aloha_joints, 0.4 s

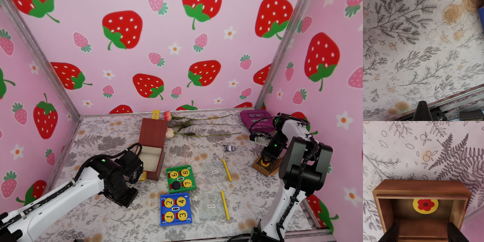R joints -26 117 92 -65 0 -70, 347 -473 62, 0 0 -100, 69 -72 0, 56. L joints -38 80 61 -72 0 -7, 173 174 113, -2 1 -100, -51 -86 0, 0. Camera -75 -23 810, 68 -5 -73, -7 -100 0
[-0.656, 1.394, 1.061, -1.264, -0.007, -0.121, 0.00, -0.449, 2.049, 1.611, -1.140, 0.002, -1.216, 0.62]

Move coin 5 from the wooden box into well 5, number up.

[-0.656, 1.394, 1.061, -1.264, -0.007, -0.121, 0.00, -0.459, 2.088, 1.552, -1.046, 0.003, -1.220, 0.62]
